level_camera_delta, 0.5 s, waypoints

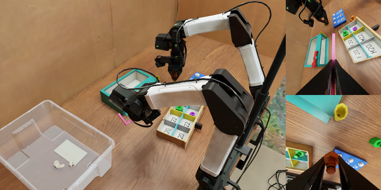R 159 679 908, 5 100 -2, 21 1 98, 30. L 30 615 634, 27 59 76, 61 51 -61, 8. Camera 779, 0 66 75, 100 0 0

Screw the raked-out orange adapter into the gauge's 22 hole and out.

R605497478500426505470 L548568670455467465492
